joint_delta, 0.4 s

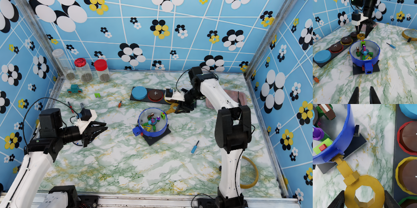R joints 12 125 107 -62 -30 -74, 432 -127 90, 3 51 -86, 100 -3 2, 52. L joints 4 54 38 -23 60 36, 250 177 215, 44 -83 -34, -88 -47 1, 15. Camera -93 -31 884, 56 1 -83, 2 -100 1

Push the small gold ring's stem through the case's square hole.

R505498494501496502459 L500500500500500500499
